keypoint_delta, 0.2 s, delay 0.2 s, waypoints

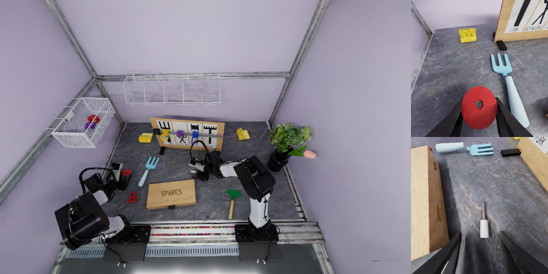R -66 864 435, -74 65 16, 23 2 97, 62. L -453 823 402, 22 51 83, 97 0 -25, 47. Camera 886, -1 77 63, 100 1 0

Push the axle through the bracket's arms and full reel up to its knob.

R492507505499501501504499509 L501501500493498502506498498
